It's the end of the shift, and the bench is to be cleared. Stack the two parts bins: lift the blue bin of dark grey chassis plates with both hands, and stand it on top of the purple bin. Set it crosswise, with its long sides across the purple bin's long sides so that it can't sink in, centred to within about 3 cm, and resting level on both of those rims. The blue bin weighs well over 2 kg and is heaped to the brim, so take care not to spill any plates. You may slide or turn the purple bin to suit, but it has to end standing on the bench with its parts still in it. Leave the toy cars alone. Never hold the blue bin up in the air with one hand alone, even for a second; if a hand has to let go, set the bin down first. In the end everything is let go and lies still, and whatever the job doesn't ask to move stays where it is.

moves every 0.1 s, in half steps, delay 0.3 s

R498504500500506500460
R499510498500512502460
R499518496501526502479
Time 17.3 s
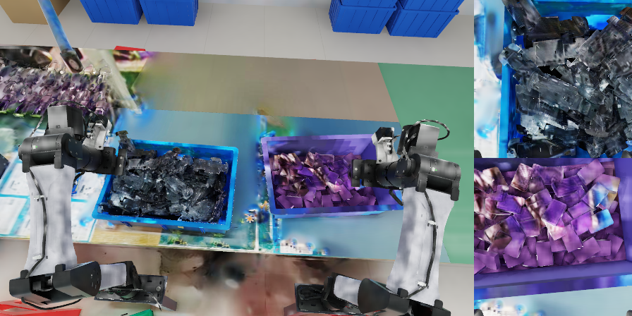C558 R586660339502587548600501494092 L409663348503589546600500494092

R498520493503536503500
R498518491508546502500
R502514492510554501500
R506516493512558501500
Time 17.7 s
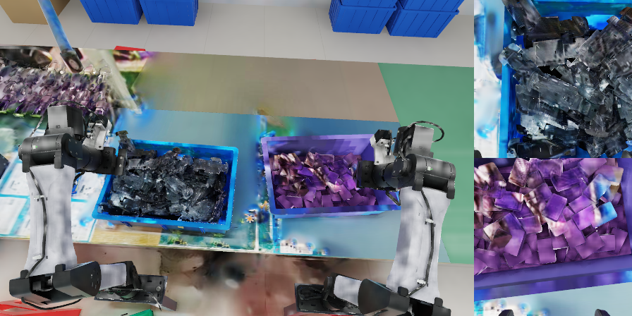C558 R585664338503589545599503488053 L409663348503589546600500494092

R508518494510560501500
R510518494510562501500
R510518494512564501500
R510518492512564501500
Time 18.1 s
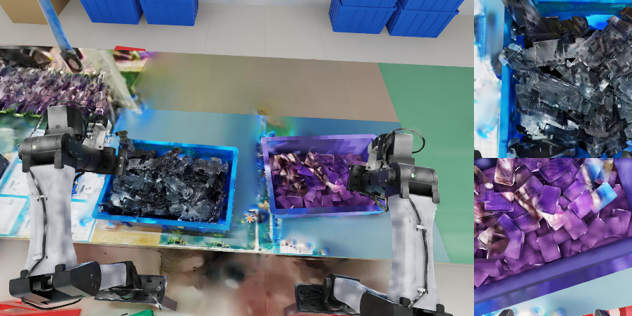C558 R583669336510589543595504468053 L409663348503589546600500494092

R513518491512564501500
R513518491513564499500
R511520488511564499500
R509520488511564499500
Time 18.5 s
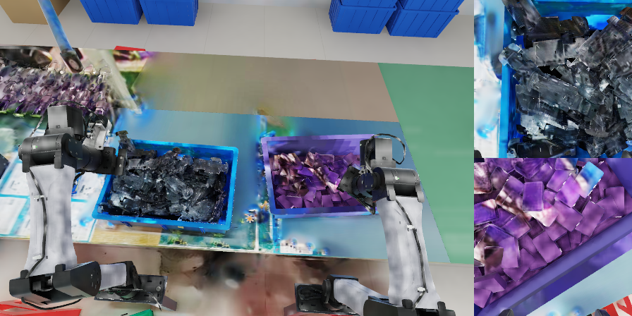C558 R582675335520590539583506445053 L409663348503589546600500494092

R511522488511564499500
R512528486506564500500
R512532486504562499500
R510536486502562499500
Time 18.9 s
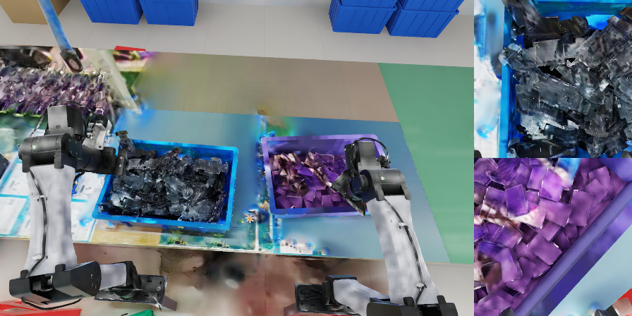C558 R581679334528589536566509425053 L409663348503589546600500494092

R509536482500560498500
R511524480499546496500
R514522479497542495500
R514520477497538495500
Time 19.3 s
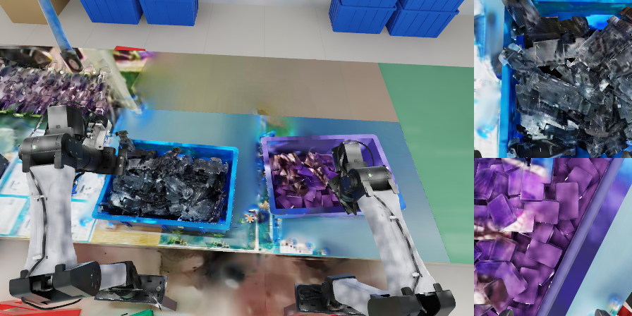C558 R580684334534589530543513411053 L409663348503589546600500494092

R513524474493536494500
R511520474491528494500
R511518474491526494500
R512518470490526491500
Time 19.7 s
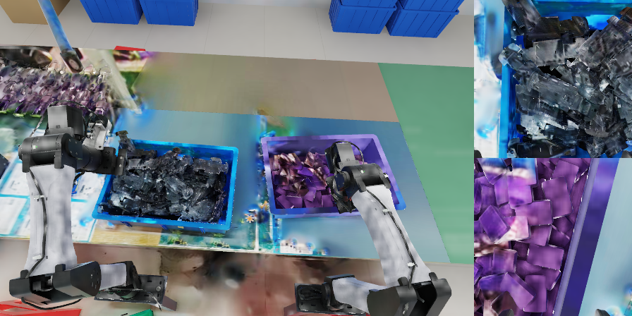C558 R579687334536589526525518405053 L409663348503589546600500494092

R512518470488524491500
R514518470488520491500
R514514469488518491500
R516510469488514491500
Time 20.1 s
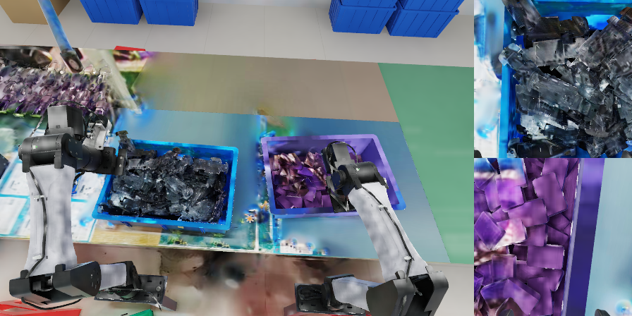C558 R579689334537590523513519403053 L409663348503589546600500494092

R516506471486510490500
R516506471485506488500
R516506471485504488500
R516504471486504488500
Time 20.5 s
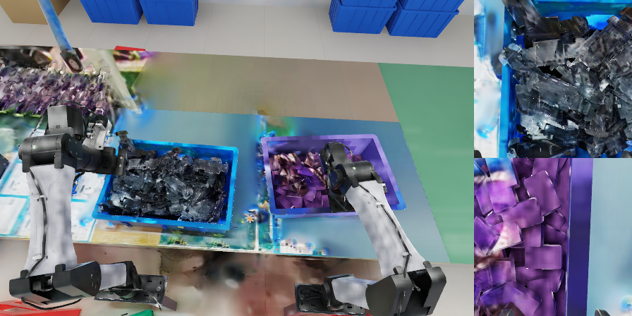C558 R578690334538590521506520402053 L409663348503589546600500494092

R515502473486502488500
R516502471486502488500
R516502471486502488500
R516502471486502488500
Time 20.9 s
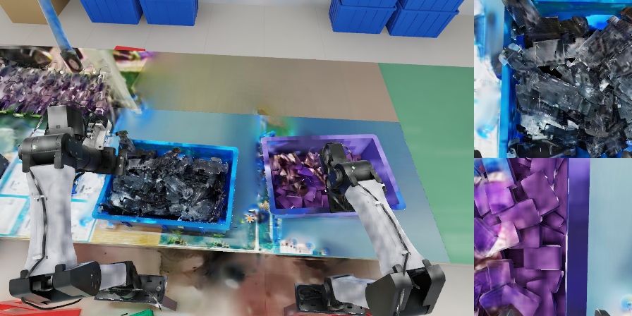C558 R578691333538590520504520402053 L409663348503589546600500494092

R516502471486502488500
R516502471486502488500
R515502473486502488500
R515504475486502490500
R511504480489502493500
R508504484491500494500
R508504485493500496500
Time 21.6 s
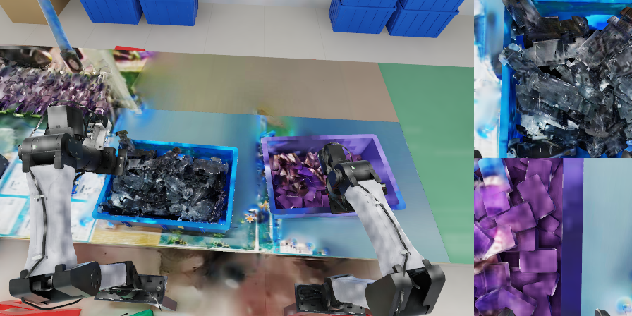C558 R579691332540590518504518402053 L409663348503589546600500494092

R507502487493500496500
R505502489493500496500
R505500489493500496500
R505500489493500496500
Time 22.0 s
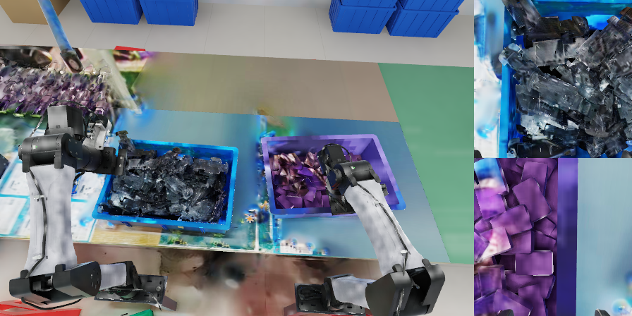C558 R580691331541590517504517401053 L409663348503589546600500494092

R505500489493500496500
R505500489495500497500
R507500489495500497500
R504500491
R504500493
R514510502501498496500
R526518511505498495500
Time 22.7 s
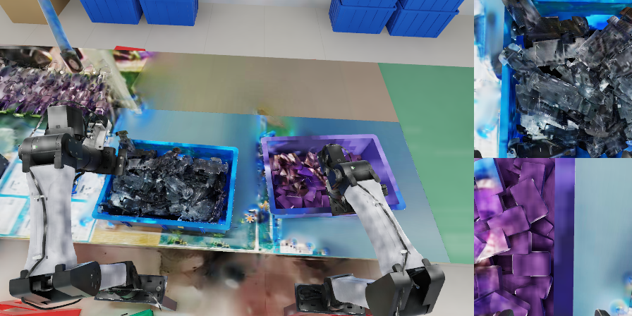C558 R580691331541590516504516401053 L409663348503589546600500494092

R534536513505498495500
R541544519509496496500
R537552524511496499500
R532556529510494502500
R522548535511494505500
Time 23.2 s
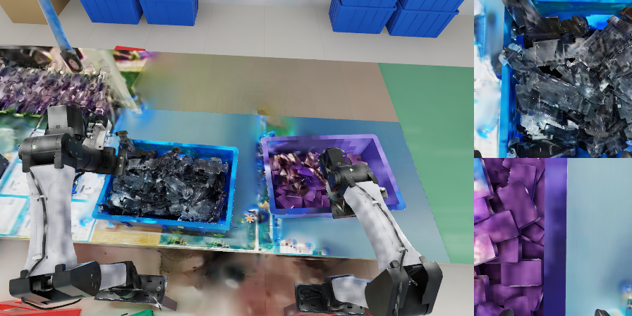C558 R583697330543590512504512401053 L409663348503589546600500494092

R515542537511492505500
R508536535511492507500
R503536530508494508500
R499516520504494509477
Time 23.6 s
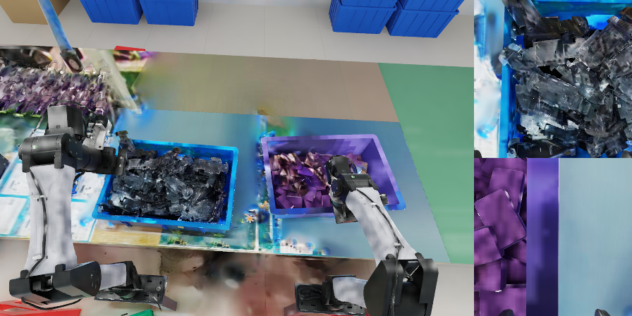C558 R588706330544589511504511401053 L409663348503589546600500494092

R497498512502496509477
R496492509502496507460
R496492509502496507469
R497492503500496506481
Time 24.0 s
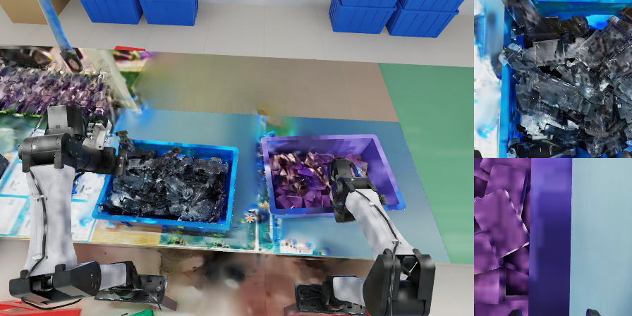C558 R589711331543589513505511401036 L409663348503589546600500494092

R497492505500496506481
R497492505499496506481
R496490507499492504490
R495486511499486504490
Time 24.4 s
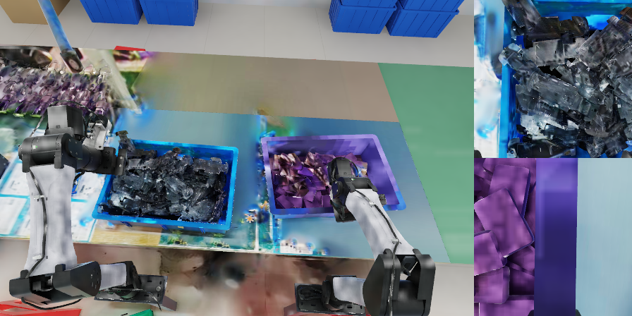C558 R589710332542590513505513401019 L409663348503589546600500494092

R500482523505474503490
R506478534512462503490
R516474541514448502490
R521472547515436500490
R521468555513426497490
R519464563512418495490
R513466569512412493490
R506468574510406492490
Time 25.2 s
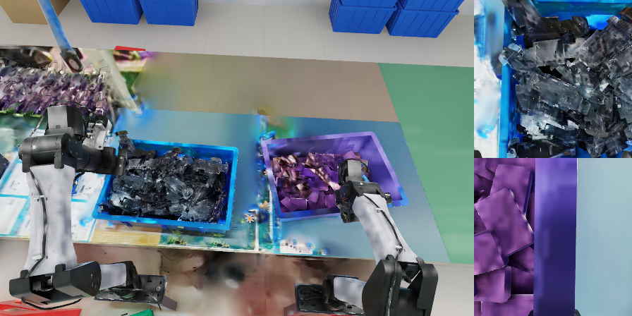C558 R594710333540590519514515402019 L409663348503589546600500494092

R504458582513404491490
R504448590516404487490
R501446593516406486490
R498444597518406486490
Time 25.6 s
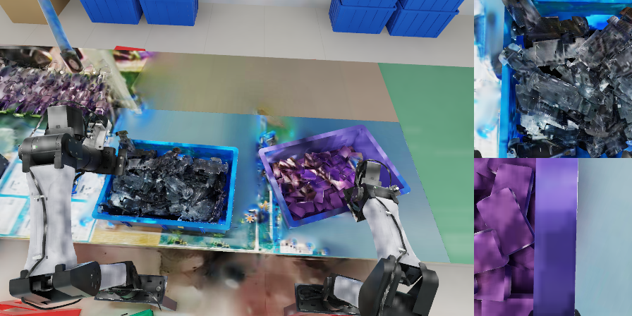C558 R601710337535589528532516407019 L409663348503589546600500494092

R494444597520408485490
R490444595520408485490
R484444593520410485490
R482442594522410485490
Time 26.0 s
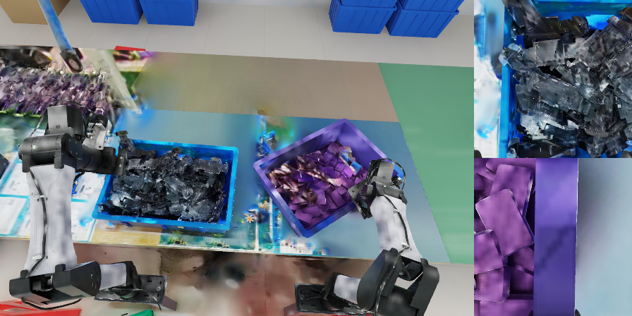C558 R605710342528590535553516417019 L409663348503589546600500494092

R476442595524410486490
R472442592525412484490
R462442591526412486490
R456442592526412486490
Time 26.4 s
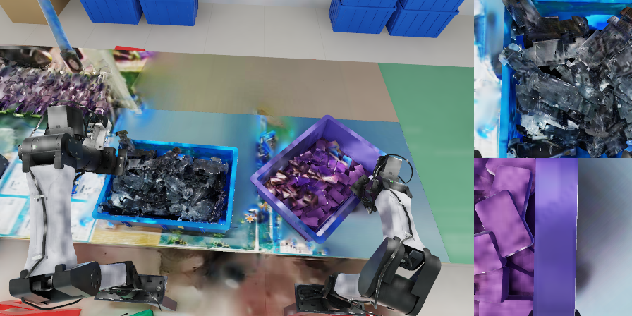C558 R606710348520590540569516430019 L409663348503589546600500494092

R442444588524410488490
R431448585523410491490
R423450582522412493490
R419452576522414495490
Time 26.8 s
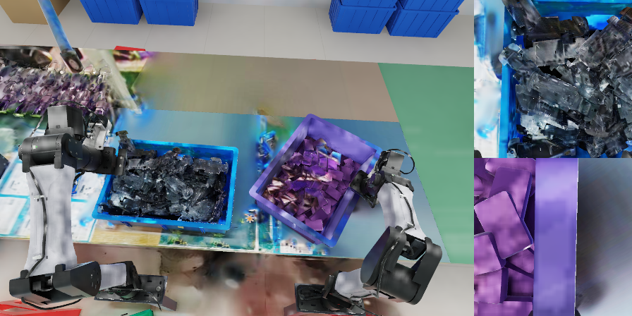C558 R605710354511590543582516445019 L409663348503589546600500494092

R416450571522416495490
R414450571523418498490
R412448568523420498490
R411450566523424500490
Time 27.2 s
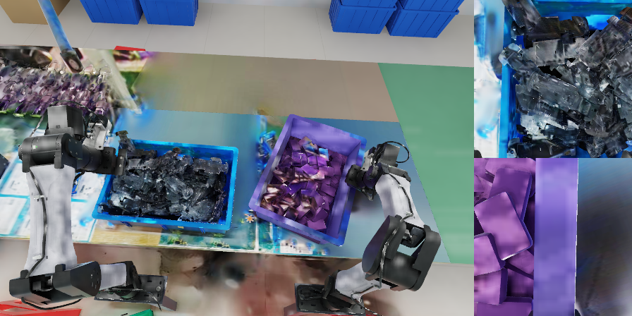C558 R600710361502590544591516462019 L409663348503589546600500494092

R412448560525428500490
R418448555524434502490
R426448547524440502490
R433448545524444502490
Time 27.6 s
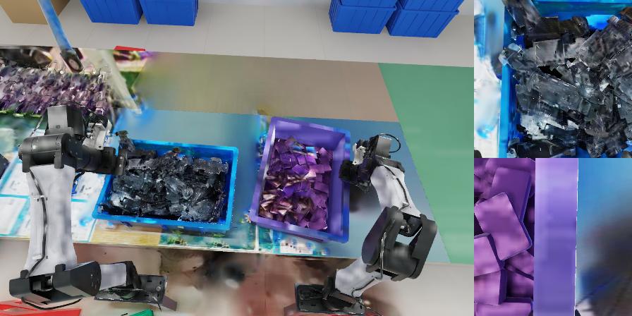C558 R593710367494590544596516479019 L409663348503589546600500494092

R458456535523460500490
R476464529519474499490
R487470526517482496490
R496474524516486496490
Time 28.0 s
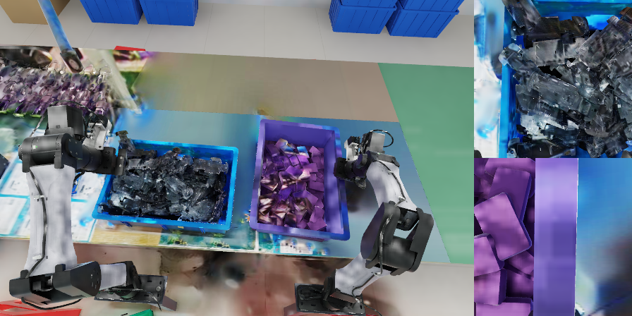C558 R589711370490590543598517488019 L409663348503589546600500494092

R496474524516486496490
R497480520514490495534
R500486516511492497534
R501490513509496496526
R503494511507500498500
R504498507504504499500
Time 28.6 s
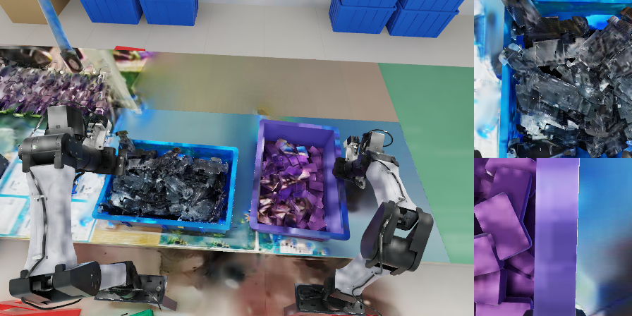C558 R589711370490590543598516489038 L409663348503589546600500494092

R504500507502506499500
R502500507
R498498508
R496498509505500503500
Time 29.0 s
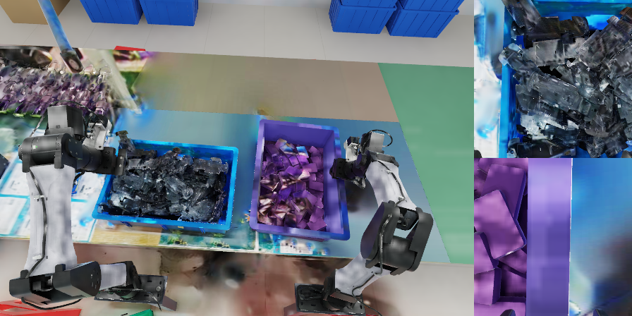C558 R590711369492591542598514488051 L409663348503589546600500494092

R496498509505500503500
R493496511505498503500
R495496511505498503500
R495496511505498503500
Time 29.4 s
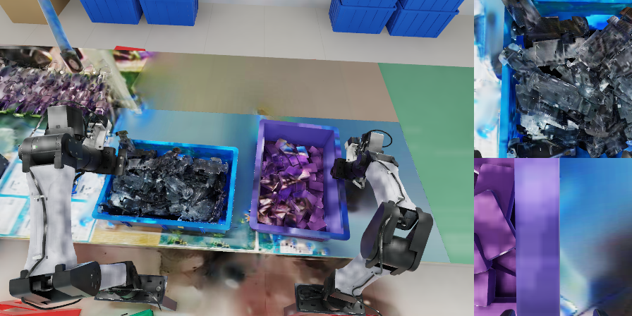C558 R591712369494591541598513486051 L409663348503589546600500494092

R495496511507498504500
R495496511505498503500
R495496511507498504500
R495494511507498504500
R495494513507498504500
R495494513507498504500
R495494513507498504500
R495492513507498504500
R495494513507498504500
R495494513507498504500
R495492513507498504500
R495494513507498504500
R495494513507498504500
R495494513507498504500
R495492513507498504500
R495494513507498504500
R497494514507498504500
R497494514507498504500
R497494514507498504500
R495478503504500501500 L496506499502500500460
R493462494500500500500 L494510499502500500460
R485434492 L490516498504500499463
R481402495 L486514498508502500484
R481390501511500499500 L484508498512502501492
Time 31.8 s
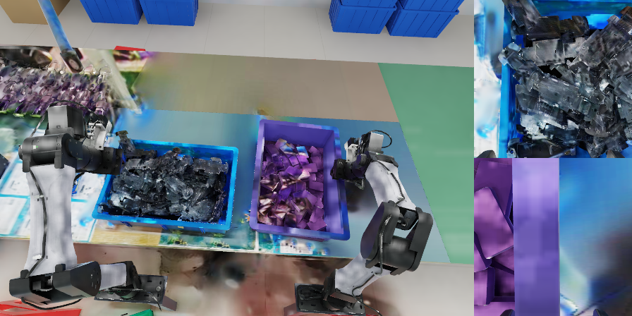C558 R590712368494592540598513485051 L409664348503589545600500494063

R460400494513500497493 L485508500515504500500
R438418486513500497493 L485510502516506500500
R419430485513500497495 L483516502517506498500
R416444489515500498500 L483518504517506498500
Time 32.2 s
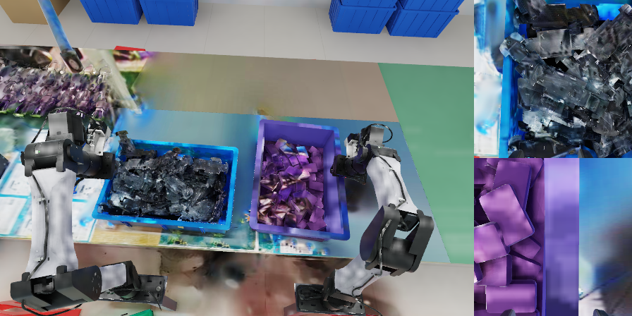C558 R588704367494592538598512485050 L406668347502590544600500495037

R419460485516504496500 L484516506517508498500
R422474484516506496500 L483516508519508499500
R442478493515506498500 L487510509516508500500
R443472504519508497500 L488510507516508500500
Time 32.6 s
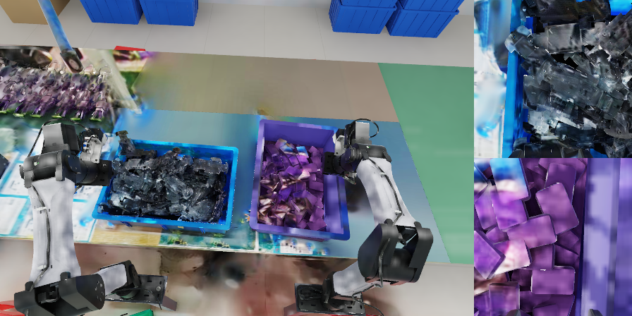C558 R574697365495591541599510490044 L403673345502588547600500496037

R438466509523508498500 L485510509518508501500
R426464508526506496500 L482516506519508499500
R435464510525506500500 L486510507517508498500
R441462514527508501500 L488508507518508501500
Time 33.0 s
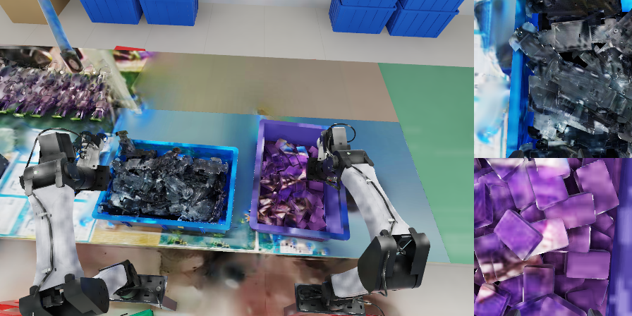C558 R562698360498592540599507491044 L400678344503587550600500495037

R439464513525508500500 L487510509518508501500
R427464510527508499500 L484516504518508501500
R435466510525506500500 L488510507516508500500
R437466513524508502500 L487508509518508501500
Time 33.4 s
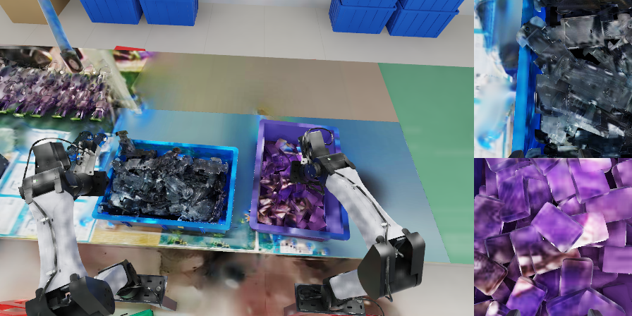C558 R550697359500590543600504492044 L397682343503585553600499495037

R434468516524510502500 L487508509518510501500
R422470515524508502500 L484514506518508501500
R429470521522506502500 L488508507516508500500
R428470525522508504500 L492504508516510500500
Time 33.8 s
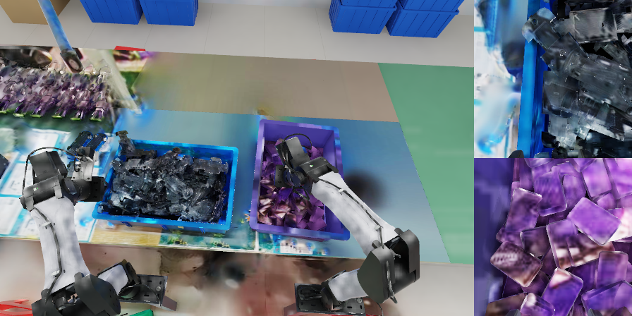C558 R538696356502588547600501494044 L394687342504583555600499495037

R423466526522510504500 L490502508518510501500
R414468521522508504500 L488508505518508501500
R426472514520506503500 L494504507516508502500
R433482510515508504500 L496500509516508502500
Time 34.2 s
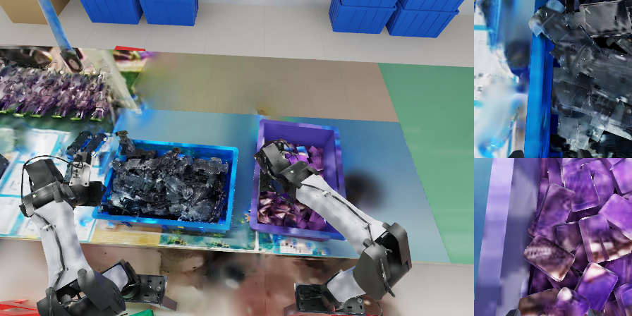C558 R527696354504586551600498495044 L391691342504581558600498495037

R431484511514510503500 L494498509516508502500
R423488511514508503500 L492502506514506502500
R434490506510506502500 L495500505514506502500
R451492504508508502500 L496496507514508502500
